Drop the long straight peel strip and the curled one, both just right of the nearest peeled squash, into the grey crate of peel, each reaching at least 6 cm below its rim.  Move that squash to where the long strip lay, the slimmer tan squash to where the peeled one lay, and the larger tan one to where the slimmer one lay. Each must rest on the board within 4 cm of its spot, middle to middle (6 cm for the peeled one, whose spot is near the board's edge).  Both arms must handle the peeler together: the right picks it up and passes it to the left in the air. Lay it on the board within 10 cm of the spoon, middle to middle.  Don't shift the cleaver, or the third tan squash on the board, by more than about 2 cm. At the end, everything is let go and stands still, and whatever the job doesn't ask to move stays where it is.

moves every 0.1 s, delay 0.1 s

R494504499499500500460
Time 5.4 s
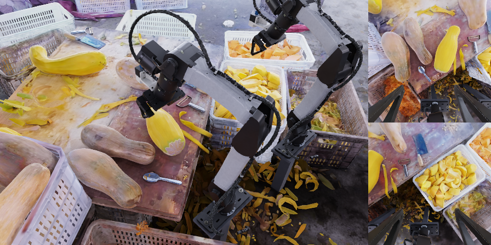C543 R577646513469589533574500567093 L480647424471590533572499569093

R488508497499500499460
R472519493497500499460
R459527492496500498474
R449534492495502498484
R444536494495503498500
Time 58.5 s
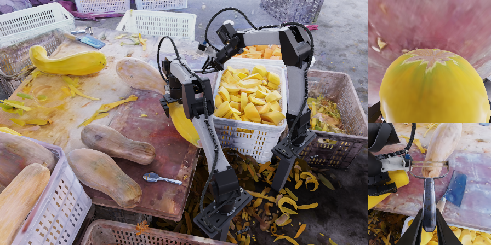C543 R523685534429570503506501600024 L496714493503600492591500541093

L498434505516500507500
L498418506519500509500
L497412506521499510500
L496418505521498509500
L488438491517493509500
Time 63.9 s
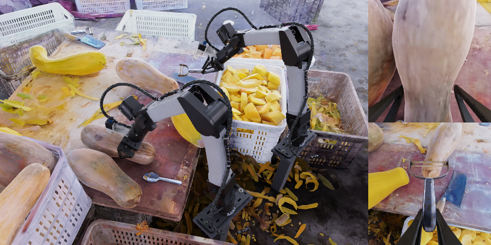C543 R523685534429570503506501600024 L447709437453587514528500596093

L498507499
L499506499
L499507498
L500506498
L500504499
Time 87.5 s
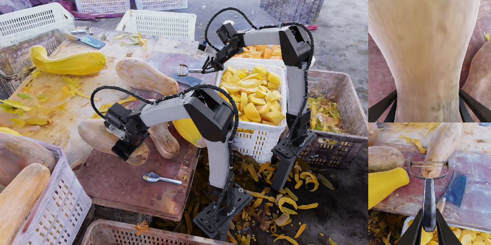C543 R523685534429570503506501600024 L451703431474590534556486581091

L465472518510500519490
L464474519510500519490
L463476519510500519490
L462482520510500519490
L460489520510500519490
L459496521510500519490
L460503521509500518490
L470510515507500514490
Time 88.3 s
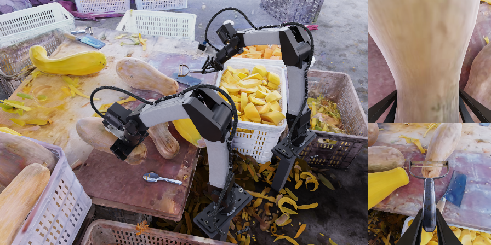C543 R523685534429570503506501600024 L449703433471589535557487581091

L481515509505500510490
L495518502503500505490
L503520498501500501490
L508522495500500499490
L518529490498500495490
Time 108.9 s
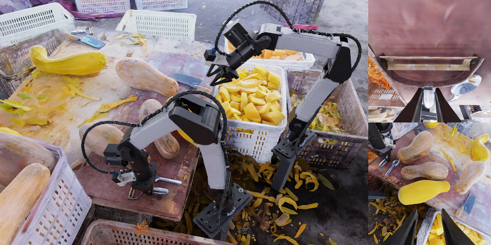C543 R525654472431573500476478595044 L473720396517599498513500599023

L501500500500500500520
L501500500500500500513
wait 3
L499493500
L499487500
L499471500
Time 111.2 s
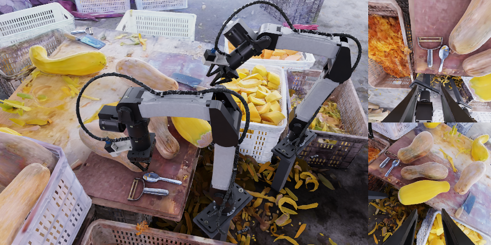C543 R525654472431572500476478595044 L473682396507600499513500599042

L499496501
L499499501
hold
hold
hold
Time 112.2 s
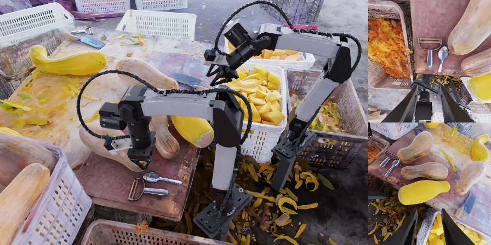C543 R525654472431573500476478595044 L473680396505600499512500599042

hold
hold
hold
hold
hold
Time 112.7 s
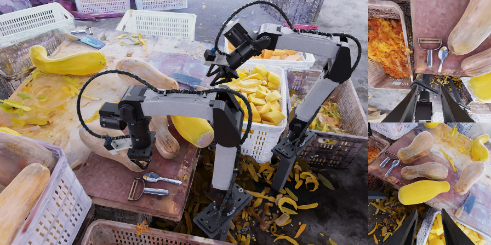C543 R525654472431573500476478595044 L473680396505600499512500599042

done
